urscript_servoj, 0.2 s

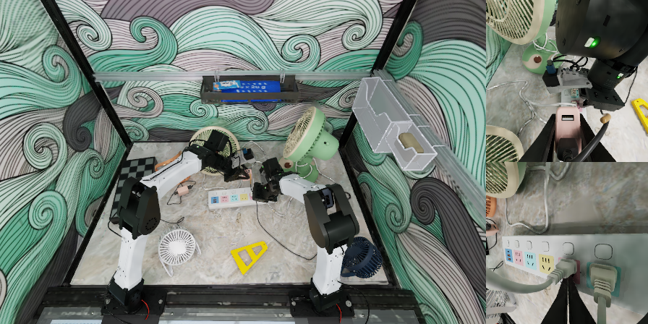R joints 20 109 69 -26 -21 22, 379 -101 45, 24 46 -85, 10 -89 -45, 0. L joints -31 125 110 -40 36 41, 415 -62 161, 11 -74 -66, -99 -11 -3, 26. Camera -128 -68 867, 65 2 -76, 1 -100 -2
servoj([0.3491, 1.9073, 1.2070, -0.4541, -0.3606, 0.3883]) # right
rq_move(255) # right
servoj([-0.5425, 2.1772, 1.9211, -0.6912, 0.6226, 0.7203]) # left
rq_move(183) # left

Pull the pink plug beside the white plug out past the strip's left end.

servoj([0.3526, 1.9233, 1.1920, -0.5130, -0.3454, 0.3862]) # right
servoj([-0.5404, 2.1710, 1.9750, -0.8352, 0.6015, 0.7279]) # left
rq_move(255) # left
